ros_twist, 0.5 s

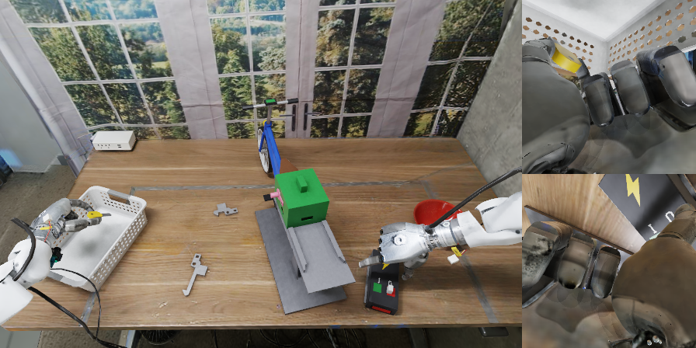R 469 -261 81, 23 -2 -97, -24 -97 -3, 93, tips -51 -114 238, -50 -225 238, -11 -149 138, 9 -149 135, 27 -154 126. L 576 542 103, 46 -33 -82, 60 80 2, 28, tips -52 149 232, -52 186 233, -27 152 133, -6 155 129, 17 164 122. Camera 30 38 850, 70 4 -71, 5 -100 0

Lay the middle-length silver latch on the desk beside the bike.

right_twist: {linear: {x: -0.001, y: -0.001, z: -0.001}, angular: {x: -0.01, y: 0.00, z: 0.00}}
right_gripper: {position: 0.095}
right_thumb: {thumb_x: 0.000, thumb_y: 0.000, thumb_z: 0.000}
right_index: {index_x: 0.000, index_y: 0.000, index_z: 0.000}
right_middle: {middle_x: 0.000, middle_y: 0.000, middle_z: 0.000}
right_ring: {ring_x: 0.000, ring_y: 0.000, ring_z: 0.000}
right_little: {little_x: 0.000, little_y: 0.000, little_z: 0.000}
left_twist: {linear: {x: 0.000, y: 0.000, z: 0.000}, angular: {x: 0.00, y: 0.00, z: 0.00}}
left_gripper: {position: 0.000}
left_thumb: {thumb_x: 0.000, thumb_y: 0.000, thumb_z: 0.000}
left_index: {index_x: 0.000, index_y: 0.000, index_z: 0.000}
left_middle: {middle_x: 0.000, middle_y: 0.000, middle_z: 0.000}
left_ring: {ring_x: 0.000, ring_y: 0.000, ring_z: 0.000}
left_little: {little_x: 0.000, little_y: 0.000, little_z: 0.000}
